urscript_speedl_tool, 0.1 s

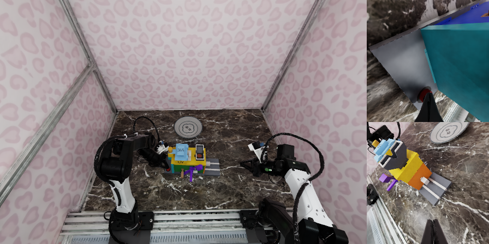R 285 712 351, -73 55 42, 68 46 57, 0. L -96 839 394, 65 73 -21, 69 -68 -23, 0. Camera 874, 0 75 66, 100 0 0

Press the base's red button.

speedl(in_tool([0.000, 0.000, 0.000, 0.00, 0.00, 0.00]), a=5) # right
rq_move(255) # right
speedl(in_tool([0.000, -0.004, 0.002, 0.00, 0.00, 0.00]), a=5) # left
rq_move(255) # left
